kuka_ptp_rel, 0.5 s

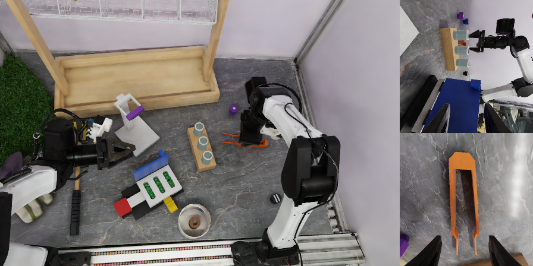R joints 4 115 86 -61 -1 103, 375 -282 49, 0 0 -100, -98 19 0, 58. L joints -9 92 34 22 67 -53, 295 98 129, 17 -96 -22, -1 -23 97, 39. Camera 5 -6 865, 42 -13 -90, -6 -99 11

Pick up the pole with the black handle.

R: GRIP(58.5)
L: PTP_REL {A1 1.43, A2 2.07, A3 15.90, A4 -39.42, A5 -8.29, A6 21.77}
